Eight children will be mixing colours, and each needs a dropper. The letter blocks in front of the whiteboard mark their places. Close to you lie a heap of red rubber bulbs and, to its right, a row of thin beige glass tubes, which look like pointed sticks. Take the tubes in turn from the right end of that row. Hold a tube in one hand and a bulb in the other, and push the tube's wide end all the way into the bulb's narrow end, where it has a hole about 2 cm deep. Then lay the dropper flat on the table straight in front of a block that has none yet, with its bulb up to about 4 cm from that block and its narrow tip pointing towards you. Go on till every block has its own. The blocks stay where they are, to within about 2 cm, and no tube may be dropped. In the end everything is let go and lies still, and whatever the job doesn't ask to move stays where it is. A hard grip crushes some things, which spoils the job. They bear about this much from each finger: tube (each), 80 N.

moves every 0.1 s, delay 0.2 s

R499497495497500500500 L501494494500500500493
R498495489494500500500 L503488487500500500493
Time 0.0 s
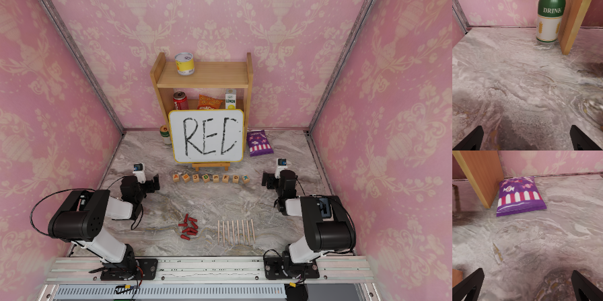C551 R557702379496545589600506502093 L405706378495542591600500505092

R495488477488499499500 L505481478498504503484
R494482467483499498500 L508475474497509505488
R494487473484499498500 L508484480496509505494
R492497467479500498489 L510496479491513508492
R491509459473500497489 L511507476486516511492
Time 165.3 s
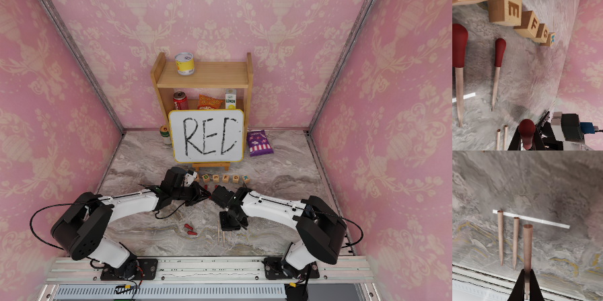C551 R504708316481598492597520516005 L484699347581555522552416517012

R491475515498483520500 L512503507498493496500
R488479514499484518500 L509504506499495497500
R487483512498486515500 L506504504499497499500
R487484514498488514500 L506506503
R490484514499491513500 L505507501
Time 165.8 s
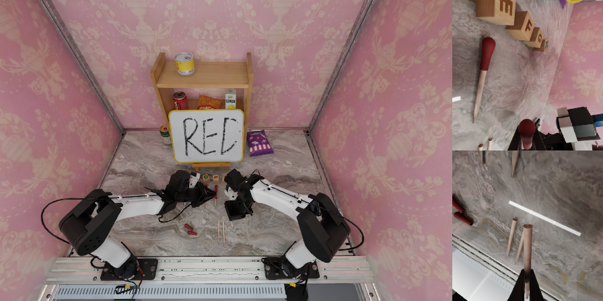C551 R503704323464592482587540530005 L489698349582550528546414521012

R490484510500493510500 L504507501
R491485509500495507500 L503506502
R490485510501496506500 L503506502
R491486511501498505500 L503506502
R492487511501499504500 L503504501
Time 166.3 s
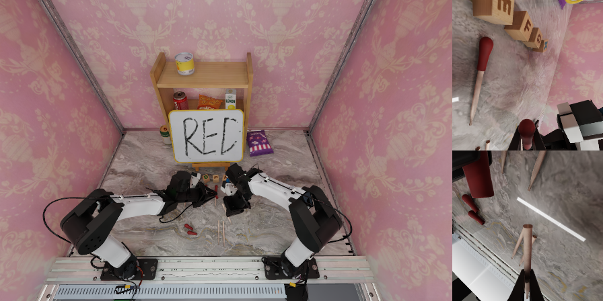C551 R500703327459588478581547535005 L490700349582551528546414522012

R494487509500499504500 L502501502
R495488507500499503500 L502498502
R497488505500500503500 L502497502
R498488504500500503500 L501498502
R498487504501500504500 L501498502
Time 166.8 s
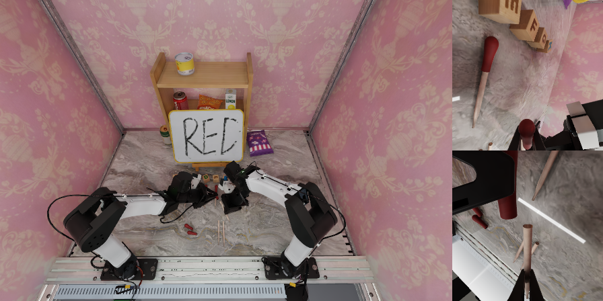C551 R499703329459588478581547536005 L490701349581551528546414523012

R498487504501500504500
R498489504501500503500
R498491502
R498493501
R500496500
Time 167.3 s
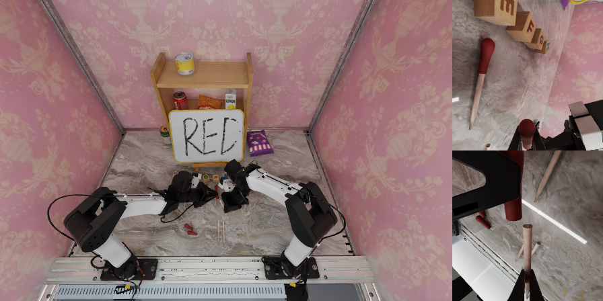C551 R499701330457587478580548535005 L490700349581551528546414522012

R500497500
R500497501
R500498501
hold
hold
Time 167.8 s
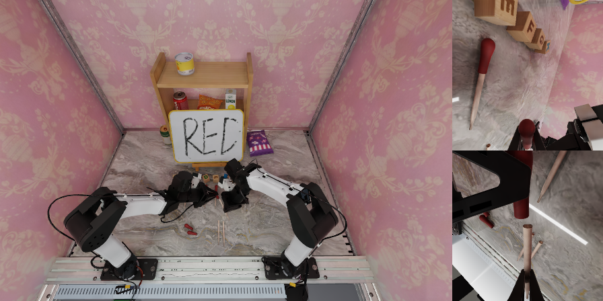C551 R499700330456587478579549536005 L490700349581551528546414523012

hold
R499501501502497501490 L500500499500500500490
R498502502503494501495
R498502502503495501496 L500500499500500500489
R498502502502497501496 L500500499500500500490
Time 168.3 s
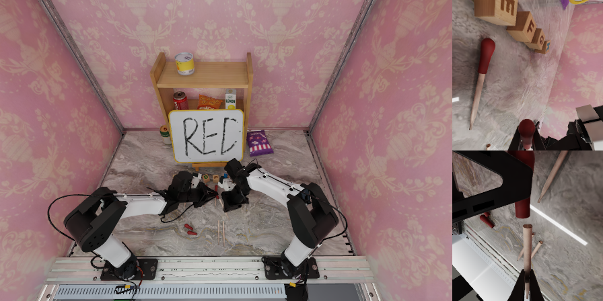C551 R499700330456587478579549538005 L490700349581551528546414523012

R499502502 L500500499500500500490
R499502502
R499503501
R499502501
R499502501
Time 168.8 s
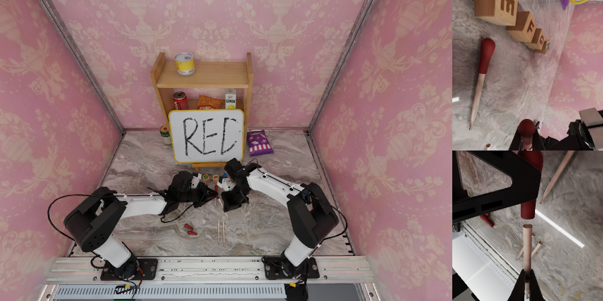C551 R498700330456587478577549540005 L490700349581551528546414523011

R499502501
R499502501
R500502500
R500503500
R500502500
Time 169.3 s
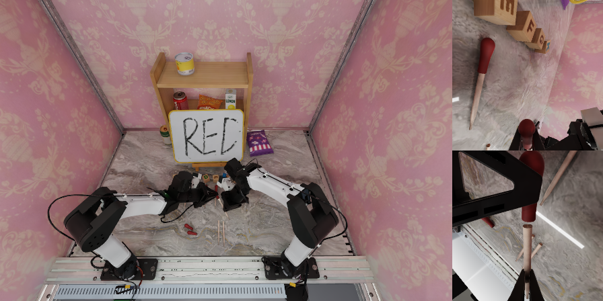C551 R498700331455587479577549541005 L490700349581551528546414522011

R500502500
hold
R499501501
R499500502
R498500502
R498499502
R498499503
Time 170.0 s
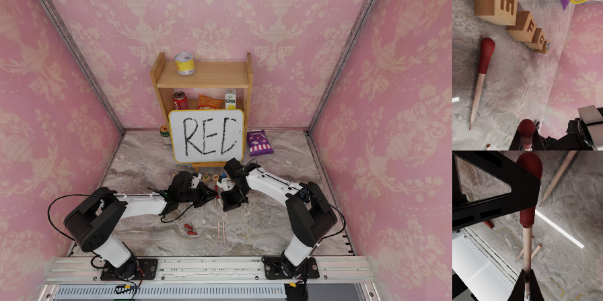C551 R498701331456587478577549541005 L490700349581551528546414523011

R498499503
R498500503
R497499504
R497499504499501500496
R498499503
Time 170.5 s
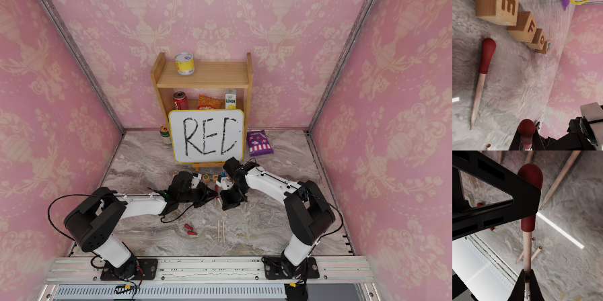C551 R497701332456587478577549541005 L490700349581551528546414523011

R499498501
hold
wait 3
R498499504499501499496
R496499506498500499496
R495499509
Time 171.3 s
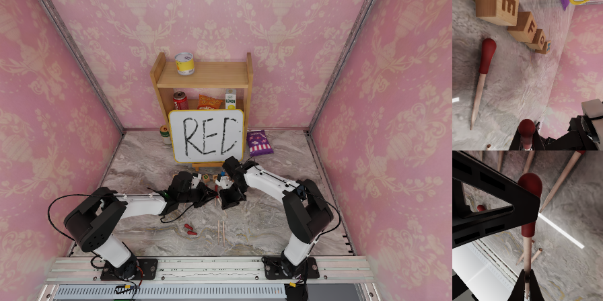C551 R497701333456587478578549540005 L490700349581551529546414523011

R496500509498500499496
R496500508
R496500509
R496501509500499500496
R496501508
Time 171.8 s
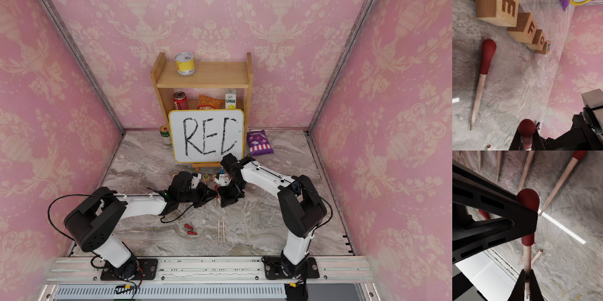C551 R495700335458587474579549537005 L490700349581551529546414523011

R497501507
R498502506503499501496
R498501505503499501496
R498502505503499501496
R498502505
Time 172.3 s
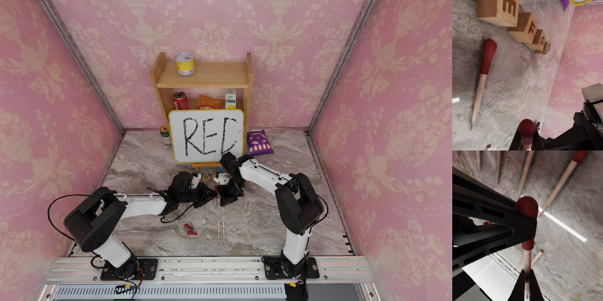C551 R495700336459587473579549536005 L490701349581551529546414523011

R498502504
R498501504
R499501503
R499501503
R499501503
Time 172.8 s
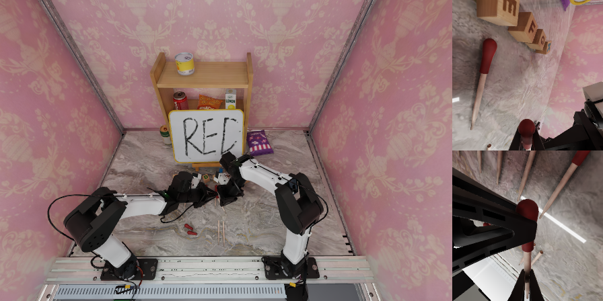C551 R495700336458587473579549537005 L490701349581551529546414523011

R499501503
R499501503
R499501503
R499501502
R499501502
R499501502
R499501502
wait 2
L501500499499501500514
L501500499499501500512
L501500499499501500510
R505500491495500498496 L498500504
R508501486493500496496 L496501508501496501500
R508501486493500497496 L496500508502496501500
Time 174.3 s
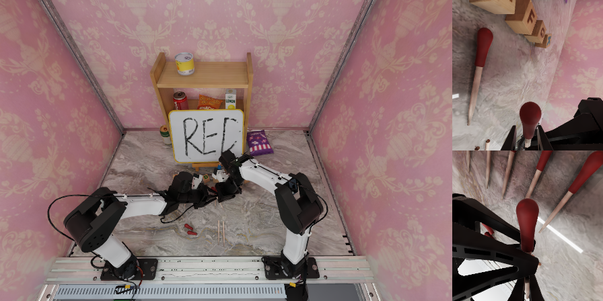C551 R492700341455587480577549541005 L491700347583551525546414523023

R507500487493500497496 L491496506502496501500
R507500488494500497496 L486493503502497501500
R506502493496502496496 L480491498504500504500
R504503499498504495496 L475495494505502508500
R506508506501510489496 L477499491507506511500
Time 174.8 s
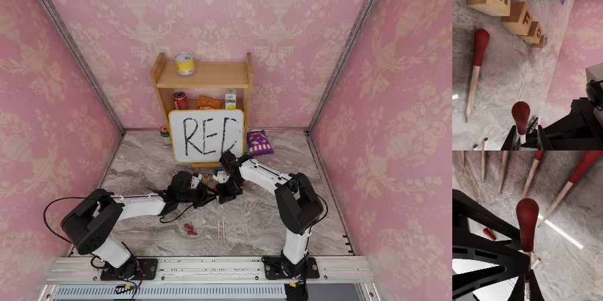C551 R494700339457587477578549539005 L489697347582550527546414522023

R507512514504514485496 L479507488508509515500
R508515519507518481496 L481513487508511518500
R505515522509519480496 L483512489509512518500
R504515525511520480496 L484507491511513518500
R504516527512520480496 L485506492512513518500
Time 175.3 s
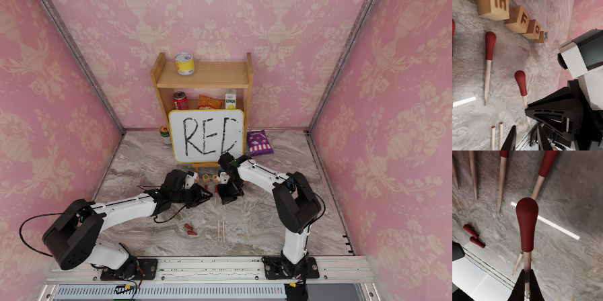C551 R497705340470594483590534527005 L483695343578558523558419508023

R504517526513521479496 L485508491512514518495
R504518524513521479496 L485509490512515518495
R503518522512519482496 L485510489512515518500
R504518521511516485496 L487509488512516518500
R503516519509511491496 L488509487511517518500
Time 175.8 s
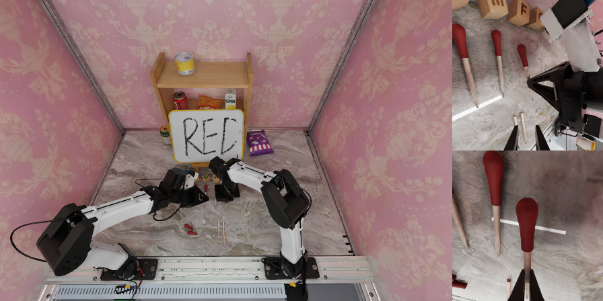C551 R498713346493600495599508509005 L479696340571568519571431487018

R501514517508507495496 L489509488511518518500
R499507514507504498496 L488510488511518518500
R499503512507502498496 L488510488511519518500
R499503510506501498496 L488511487510519517500
R500502508505501498496 L488510488510519517500
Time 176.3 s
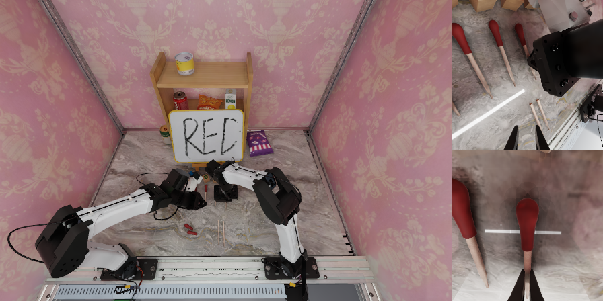C551 R499718349500600499600500501005 L477698335560579514576448461018

R500502507504501498496 L488511488510520517500
R500502506504501498496 L489511488510521517500
R500501505503501499496 L489511488509521517500
R500501504 L488512488508521518500
R500501502 L487513488507522518500
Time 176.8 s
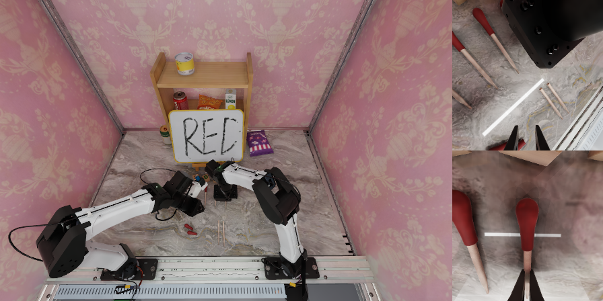C551 R499718351501600502600499500005 L475699330551586510570466437018

L487515488507522518500
L486516488506523518500
L486516488506523518500
L486515488505523518500
L487515488505524518500
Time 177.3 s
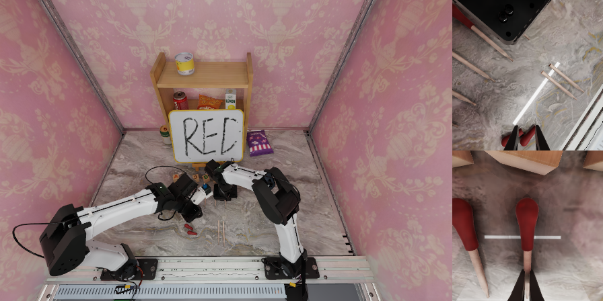C551 R499718351501600503600499499005 L473700326540592506556481420018

L486515488504524518500
L486516489504525518500
L485516489503525518500
L486516489503525518500
L486515489503526518500
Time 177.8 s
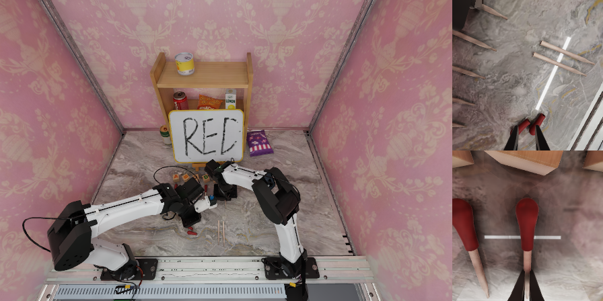C551 R499718351501600503600499499005 L471704321525597502530495405018

L485515489502526517500
L485515489502526517500
L485516489501526517500
L485517489500524516500
L485517490500521515500
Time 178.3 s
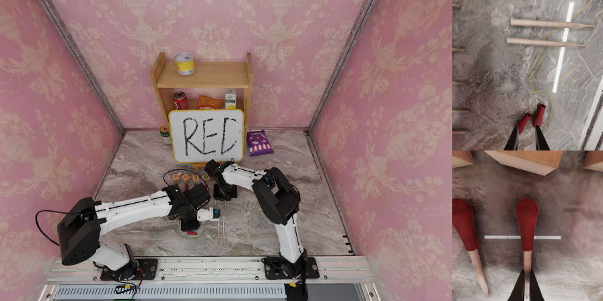C551 R499718351501600503600499499005 L470707318513599501502501400018

L485516491500517513500
L486515492499511511500
L486515493499506509500
L485517492498503508500
L485518491498502508500
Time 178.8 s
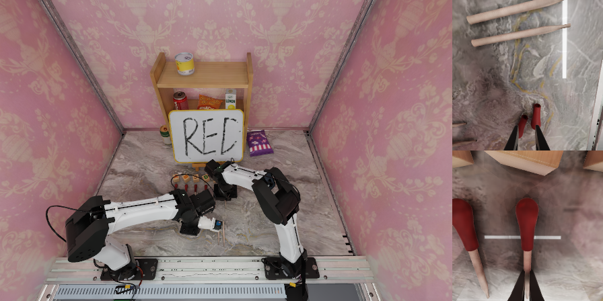C551 R499719351501600503600499499005 L469709316506600501484502401018

L486518491498502507500
L488515494499502507500
L488513495499501507500
L488511496499501507500
L488511496498501507500
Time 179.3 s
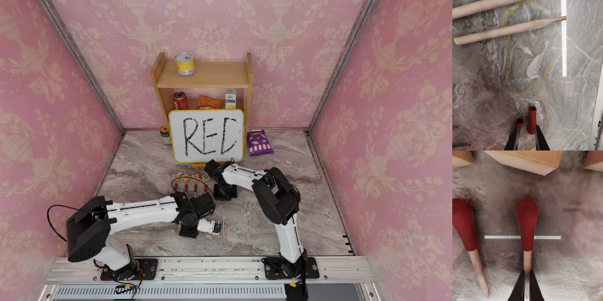C551 R499719351501600503600499499005 L468712314505600501482502402018

L487511496498500507500
L487511496498500507500
L488510496498500506500
L491506497499500504500
L495502498
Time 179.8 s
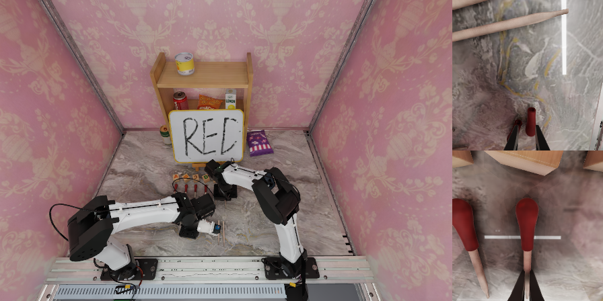C551 R499719351501600503600499499005 L466714314501600500482500402018

L497500499
hold
hold
hold
hold
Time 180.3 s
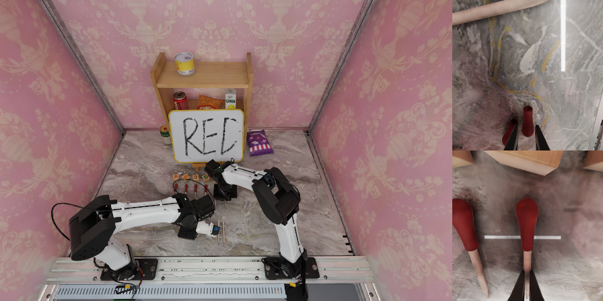C551 R499719351501600503600499499005 L465714313499600500482499402018

hold
R500500499500500500507 L500507499500501500495
L500513499500502500495
L501515500
L504512501
L503511500
L505508501
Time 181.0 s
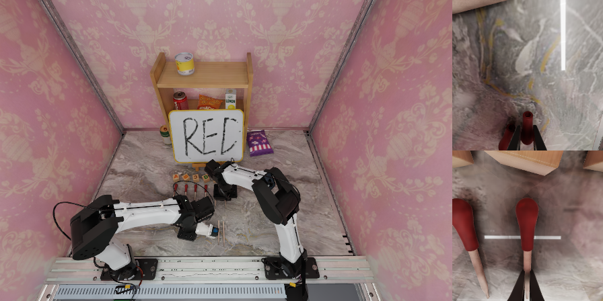C551 R499719351501600503600499499005 L464718312497600499481499402014

L504507501
L504506501
R500500499500500500514 L504505501500500499495
R500500499500500500510 L503505501500500499495
R500500499499500500506 L503505501500500499495
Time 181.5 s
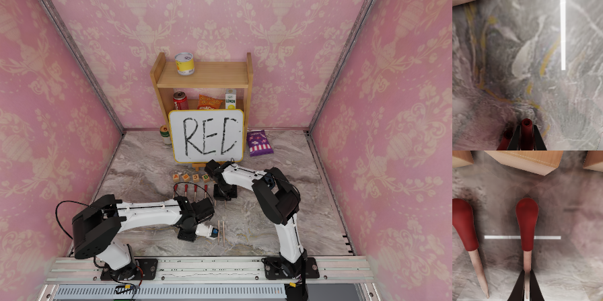C551 R500719351501600504600499499013 L464719313498600500481499402012

R498500499 L502505500500500499495
L502505500499500499495
L502505500499500499495
L502503500499500499507
L502502499
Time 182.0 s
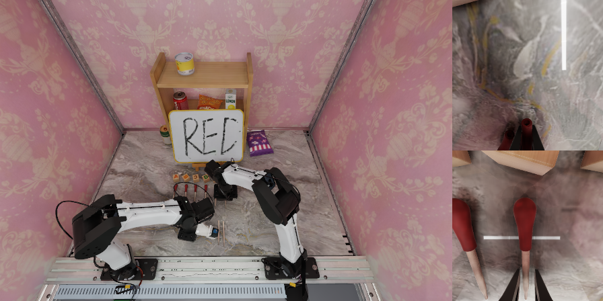C551 R500719351502600504600498499016 L464719313498600500481500402010

R499496499 L502494499
R499492499 L502486499
R499485499 L503476501504504496500
R499477499 L504466503509508492500
R498469490 L504459508514511487500
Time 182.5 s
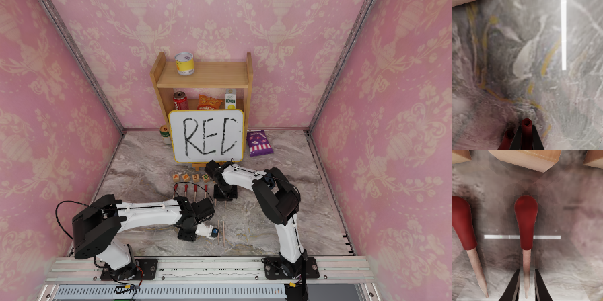C551 R500718350501600502600499500016 L463718312497600500480499402010

R498464479 L502459513517513486500
R499468465501499501500 L497468517517513488500
R501473458 L497474522517513489500
R504483463500501500500 L499480521515511491500
R504489464499501500507 L499481525515510490500
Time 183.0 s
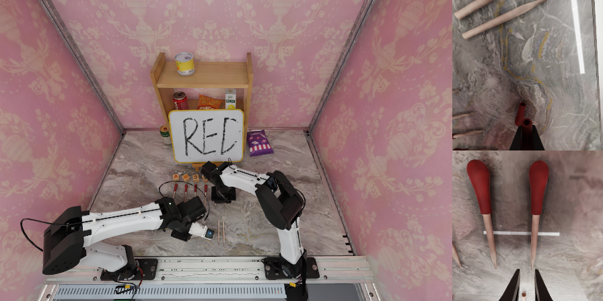C551 R498711341501600502600499503016 L463707315513598515466518408010

R502490464500502501507 L501481527516511488500
R502489469 L501483525514510489500
R499489468501502503500 L503481527516511487500
R498492468501502503500 L504480528517512486500
R499495471501502502500 L504481525515511487500
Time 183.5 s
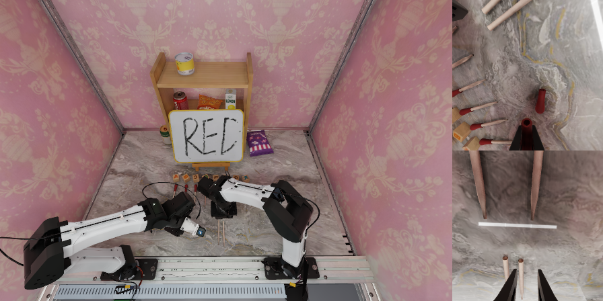C551 R498712325504600498600496505022 L460704323525593528458536417010

R498502472501502503500 L506479527516513486500
R497507476502503504500 L508477529517514484500
R498505484502503504500 L507480524514512486500
R495501490503503504500 L508477525516513485500
R493497497504503505500 L510475525517515485500
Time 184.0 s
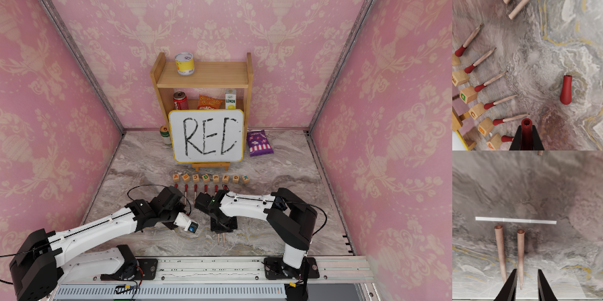C551 R499716312506600496600494507022 L457702331537586536454551427010

R495496499503502505500 L508477523516512486500
R497495500503502504500 L509475521516512486500
R498492503503502504500 L510475519515512487500
R497491503503502503500 L508475519514511487500
R498490503503501503500 L508476517513510488500
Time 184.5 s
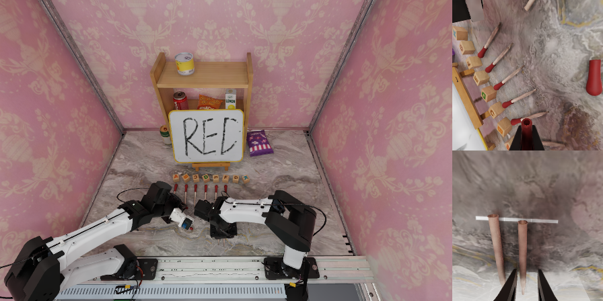C551 R498718311504600497600496505022 L457701337550576541452564439010

R499490503502501503500 L508478513511508490500
R499491503502501502500 L508480512510507492500
R500495502 L506482512508506493500
R502499502 L504483513507504493500
R502500502 L503484512506503494500
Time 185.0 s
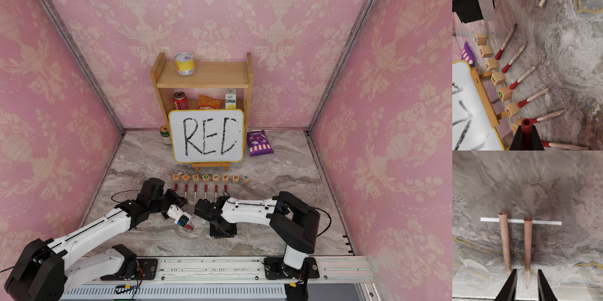C551 R497716311501600499600499504022 L457698342559569543452572449010

R502500501 L505483509506503494500
R502500501 L505484507505502494500
R501500502 L505484507505502495500
L504485507504501495500
L504486506504501495500
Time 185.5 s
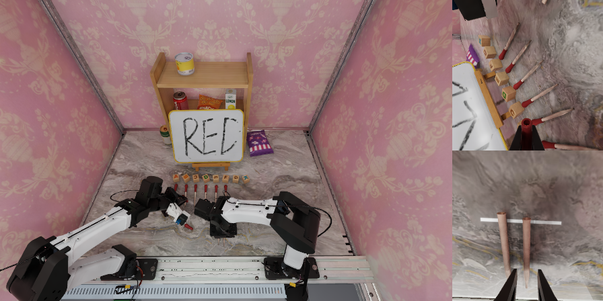C551 R498716311502600499600498504022 L457697343561567543453573451010

L504487506504500496500
L503488505503500497500
L502491503503500498500
L501492503
L501493502
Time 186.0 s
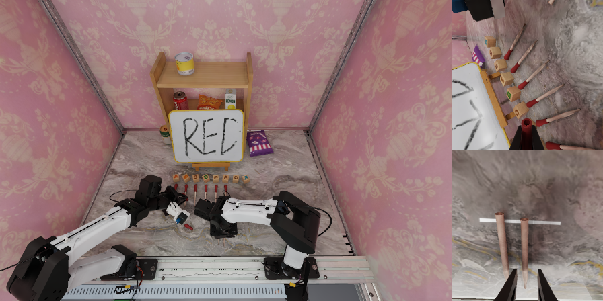C551 R498716311502600499600498504022 L458696344563565543454576453010

L500496502
hold
hold
hold
hold
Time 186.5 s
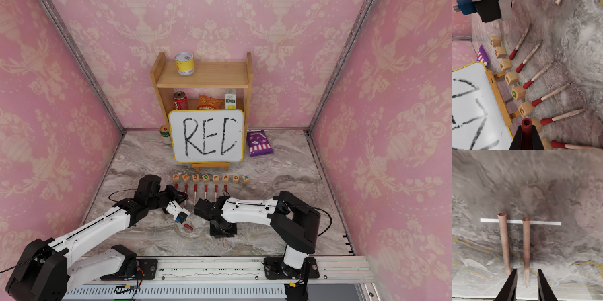C551 R497716311502600499600498504022 L458694344564563545455577455010

R501505500 L500501500500502499500
R501509500 L500501500501504499500
R501511500 L501500499503510497500
R501512500 L502501498505515496500
R502512499 L503503496506520495500
R503512498 L505504494507522494500
R504510498 L507504492506521495500
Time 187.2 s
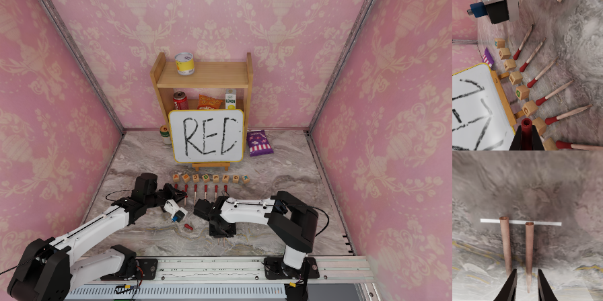C551 R497718312501600499600499504022 L457693346569558542455581462010

R504508498 L507503491505515496500
R504507498 L507503491503510498500
R504506498 L504504492501506499500
R504506498 L502506493499504500500
R504505498 L501508493498503500500
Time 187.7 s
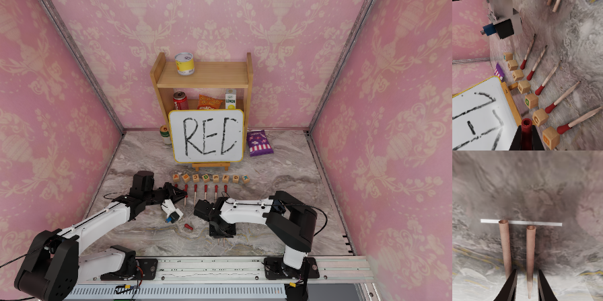C551 R497719312501600499600499504022 L458692346578552535455585474010

R504505498 L500508494497502500500
R504505498 L500508495497501501500
R504505498 L499507497
R504505498 L499504498
R504505498 L499504498
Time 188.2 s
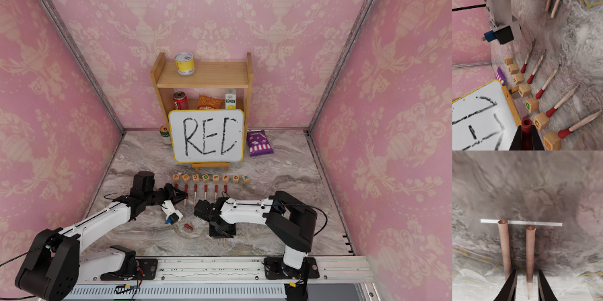C551 R497719312501600499600499504022 L459693344579552532454585475010

R504505498 L499503499
R504505498 L499502499
R504505498
R504505498
R504505498
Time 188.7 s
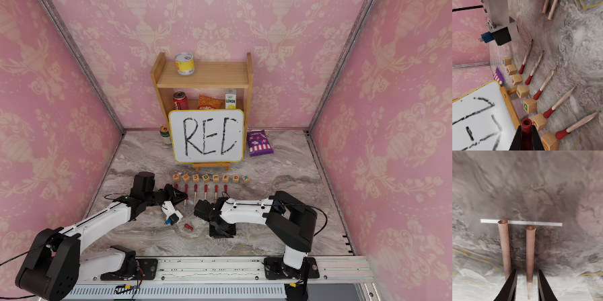C551 R497719312501600499600499504022 L459693344579553532454585474010

R504505498
R504505498
R506506498
R508506497
R508506497
R508506497
R508506497
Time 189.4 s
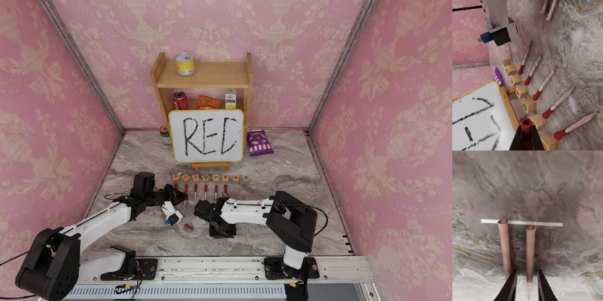C551 R497719312500600500600500504022 L459694344579553531454585474010

R508506497
R508508497
R508511497
R508510497
R508510497
R508510497499500498495
R508510497499500498495
R508510497499500498494
R507510497498500498494
R507510497498500498494
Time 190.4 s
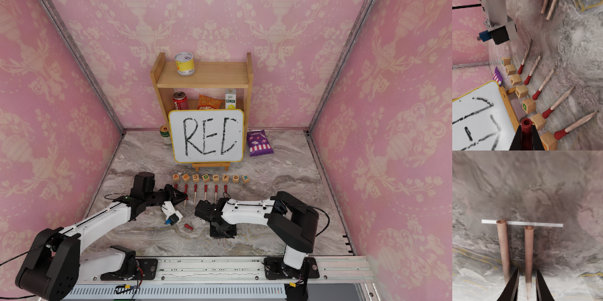C551 R497719312500600500600500504017 L459694344579553532454585474010

R507510497498500498495
R507510497498500498495
R507510497498499498495
R506510497498499498495
R506510497498499498495
